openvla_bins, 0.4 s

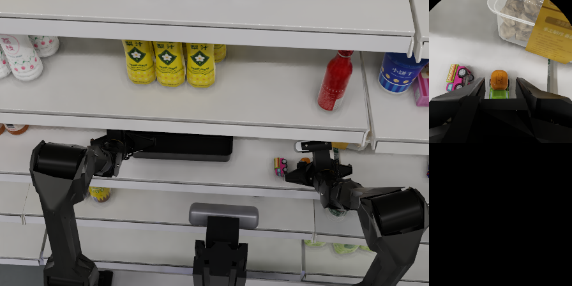R 237 54 1321, -9 -24 97, 99 -12 6, 37. L -219 -21 1386, 11 -30 95, -99 1 12, 2. Camera 1248, 0 -48 -88

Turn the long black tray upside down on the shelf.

95 140 102 141 104 154 162 128 125 104 128 128 128 0
